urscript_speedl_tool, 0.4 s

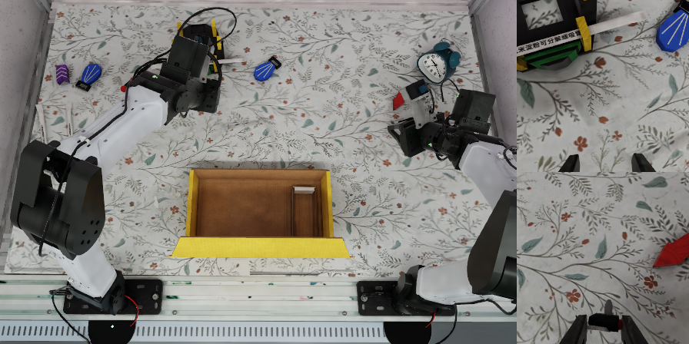R 322 806 374, -37 75 55, 89 10 45, 29. L -110 777 443, 18 85 50, 97 -7 -24, 36. Camera 867, 1 95 31, 100 -1 0

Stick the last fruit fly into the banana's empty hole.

speedl(in_tool([0.019, 0.037, -0.007, 0.00, -0.12, 0.69]), a=5) # right
rq_move(178) # right
speedl(in_tool([0.000, 0.000, 0.000, 0.00, 0.00, 0.00]), a=5) # left
rq_move(155) # left
